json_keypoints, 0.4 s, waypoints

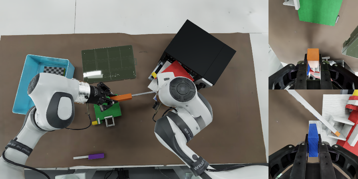R 514 -120 148, 0 -1 -100, 80 -60 1, 19. L 515 104 173, -7 -61 -79, 95 20 -24, 25. Camera 458 19 877, 14 -1 -99, -1 -100 1
{"right": {"points": [514.3, -118.9, 268.2, 498.6, -108.6, 148.1, 529.6, -132.1, 148.3]}, "left": {"points": [523.6, 177.2, 268.2, 536.2, 108.4, 168.1, 493.5, 99.6, 178.9]}}

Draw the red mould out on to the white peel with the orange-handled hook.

{"right": {"points": [514.8, -119.3, 268.1, 506.5, -114.8, 148.1, 522.5, -126.9, 148.2]}, "left": {"points": [512.9, 182.7, 269.7, 511.9, 111.6, 172.5, 492.4, 108.1, 177.4]}}
